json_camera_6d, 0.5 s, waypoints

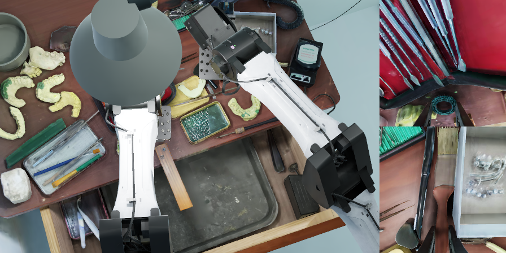R 70 -129 1112, 0 -6 100, 100 2 0, 19. L -86 10 1079, 0 20 98, 100 0 0, 31. Camera 1065, 0 -25 -97
{"right": {"position": [0.070, -0.129, 1.112], "rotation": [0.019, -0.998, -0.062, 1.000, 0.019, -0.001], "gripper": 0.019}, "left": {"position": [-0.086, 0.010, 1.079], "rotation": [-0.002, -0.979, 0.204, 1.000, -0.002, 0.001], "gripper": 0.031}}

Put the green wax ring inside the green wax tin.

{"right": {"position": [0.080, -0.148, 1.005], "rotation": [0.022, -0.985, -0.168, 0.995, 0.005, 0.099], "gripper": 0.015}, "left": {"position": [-0.080, -0.003, 1.020], "rotation": [-0.047, -0.992, 0.115, 0.999, -0.048, -0.004], "gripper": 0.028}}
